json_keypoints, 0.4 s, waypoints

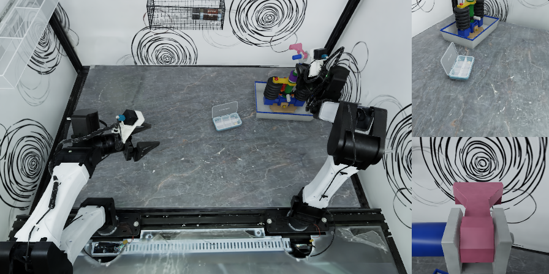R 506 -363 231, 96 25 -11, 25 -97 1, 15. L 214 157 222, 42 -86 -30, -90 -43 -2, 65. Camera -196 20 860, 53 -4 -85, -3 -100 3
{"right": {"points": [390.4, -392.8, 244.0, 501.3, -345.6, 230.9, 510.3, -379.7, 231.1]}, "left": {"points": [164.2, 260.2, 258.9, 175.7, 138.9, 221.6, 252.7, 175.9, 223.0]}}

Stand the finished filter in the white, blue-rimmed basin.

{"right": {"points": [391.4, -394.1, 234.5, 503.5, -352.9, 219.7, 508.8, -372.2, 219.6]}, "left": {"points": [163.8, 260.1, 258.7, 175.4, 138.7, 221.4, 252.7, 175.9, 223.2]}}
